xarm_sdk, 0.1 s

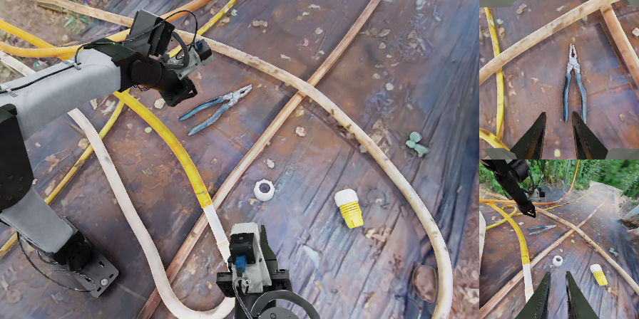R 264 -84 240, 73 57 -37, 66 -72 20, 23. L 443 262 110, 50 -7 -86, -27 -96 -9, 39. Camera 200 -104 753, 26 22 -94, 65 -76 0
right.set_servo_cartesian([263.7, -84.0, 240.3, 151.4, -64.8, 68.9])
right.set_gripper_position(213)
left.set_servo_cartesian([442.5, 261.9, 109.9, -174.4, -29.9, -18.6])
left.set_gripper_position(362)

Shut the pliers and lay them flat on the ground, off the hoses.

right.set_servo_cartesian([263.9, -83.8, 240.1, 151.4, -64.8, 68.8])
right.set_gripper_position(209)
left.set_servo_cartesian([441.7, 264.9, 109.7, -173.6, -29.9, -18.5])
left.set_gripper_position(369)
